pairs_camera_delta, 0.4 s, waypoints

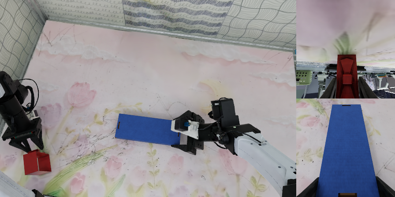R 98 120 721, -79 12 60, 13 -93 35, 85. L -379 163 692, 19 85 50, 95 -28 12, 37. Camera 767, 1 -35 -94

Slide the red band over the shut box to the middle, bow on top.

R: position x=+0 y=+0 z=+0 rotation rx=+0.0 ry=+0.0 rz=+0.1 grip=-6 | L: position x=+1 y=+9 z=+3 rotation rx=-0.2 ry=-0.1 rz=+0.1 grip=+1
